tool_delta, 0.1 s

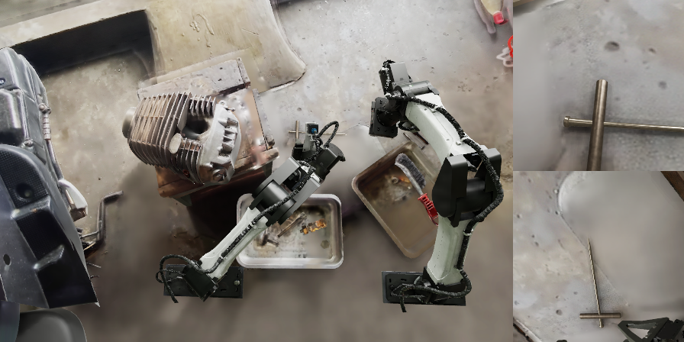R 324 998 363, -6 100 7, -14 6 -99, 49. L 133 1161 368, -11 62 78, 99 13 4, 38. Camera 880, -2 97 22, 100 2 0

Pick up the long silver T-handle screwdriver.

R500500500500500500499 L484499535501496502499
